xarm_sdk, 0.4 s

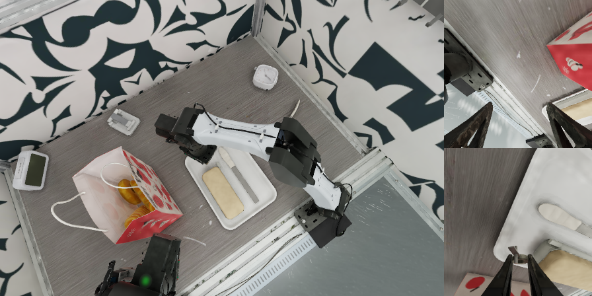R 362 -56 58, -1 -1 -100, -90 -44 2, 24. L 119 183 138, 1 4 -100, 83 -56 -1, 83. Camera 149 -10 747, 27 -17 -95, -55 -83 -1
right.set_servo_cartesian([362.5, -56.3, 57.8, 178.9, -0.4, -63.8])
right.set_gripper_position(221)
left.set_servo_cartesian([118.6, 182.7, 138.2, -179.3, -2.3, 55.8])
left.set_gripper_position(769)

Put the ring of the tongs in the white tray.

right.set_servo_cartesian([361.8, -53.4, 34.6, 179.0, -0.1, -65.1])
right.set_gripper_position(156)
left.set_servo_cartesian([118.8, 182.8, 138.2, -179.3, -2.4, 55.9])
left.set_gripper_position(777)
